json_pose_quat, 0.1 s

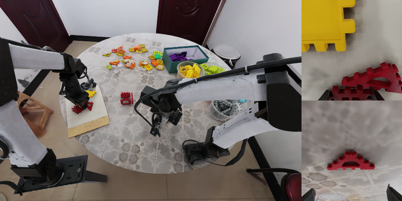R 185 -158 49, 28 -21 -94, 63 77 1, 90. L 306 272 21, -14 9 -99, -60 -80 1, 50. Camera -79 -1 563, 56 -15 -81, -15 -99 8
{"right": {"position": [0.185, -0.158, 0.049], "rotation": [0.172, 0.333, 0.926, -0.054], "gripper": 0.090}, "left": {"position": [0.306, 0.272, 0.021], "rotation": [0.023, -0.946, 0.313, 0.080], "gripper": 0.050}}

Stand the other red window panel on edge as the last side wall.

{"right": {"rotation": [0.172, 0.333, 0.925, -0.054], "gripper": 0.091}, "left": {"position": [0.311, 0.271, 0.035], "rotation": [0.027, -0.948, 0.313, 0.057], "gripper": 0.046}}
